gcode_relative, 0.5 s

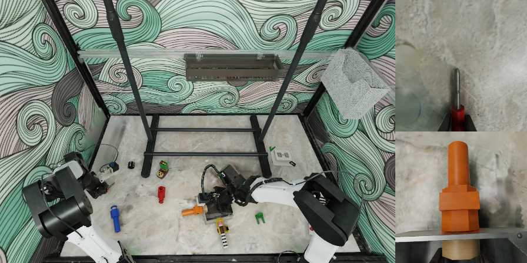R 209 17 24, -11 61 -78, 99 15 -2, 29. L 293 472 15, 13 -10 -99, -64 -76 -1, 11. Camera -52 74 844, 63 -1 -78, -1 -100 1

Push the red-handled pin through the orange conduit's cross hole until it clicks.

T1 G91 G1 X0.0 Y0.0 Z0.0 A0.0 B0.0 C0.0 S0.0
T2 G91 G1 X-3.6 Y-5.7 Z34.0 A0.0 B0.0 C0.6 S0.0
